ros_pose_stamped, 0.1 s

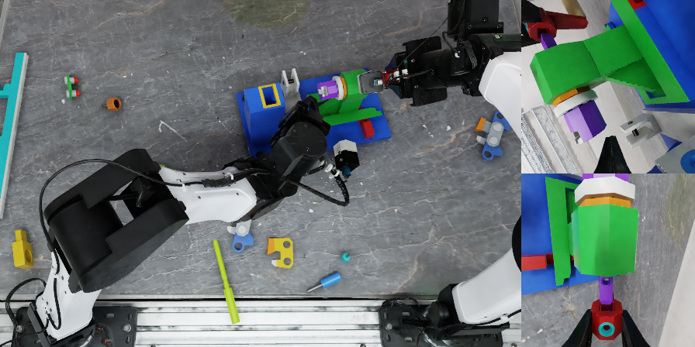R 419 -239 118, 40 34 -85, 86 19 48, 27. L 377 -94 96, 89 -33 -32, -17 42 -89, 0. Camera 3 6 815, 32 -1 -95, -1 -100 1
right_pose: {position: {x: 0.4188, y: -0.2389, z: 0.1181}, orientation: {x: 0.577, y: 0.770, z: 0.264, w: 0.061}}
right_gripper: {position: 0.0266}
left_pose: {position: {x: 0.3769, y: -0.0939, z: 0.0963}, orientation: {x: -0.344, y: 0.737, z: -0.413, w: 0.410}}
left_gripper: {position: 0.0000}

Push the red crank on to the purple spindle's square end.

right_pose: {position: {x: 0.4188, y: -0.2389, z: 0.1180}, orientation: {x: 0.577, y: 0.770, z: 0.264, w: 0.061}}
right_gripper: {position: 0.0000}
left_pose: {position: {x: 0.3789, y: -0.0995, z: 0.1009}, orientation: {x: -0.335, y: 0.739, z: -0.416, w: 0.411}}
